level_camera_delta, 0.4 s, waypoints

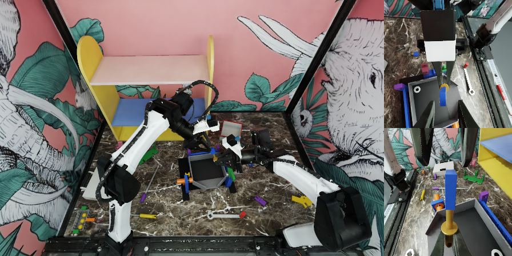R 103 671 387, -94 33 4, 11 19 97, 10. L 57 594 403, 74 64 -22, -13 -18 -98, 28. Camera 878, 0 77 64, 100 0 0

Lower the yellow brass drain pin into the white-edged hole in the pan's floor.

R500500500500500500490 L512516500500500500499
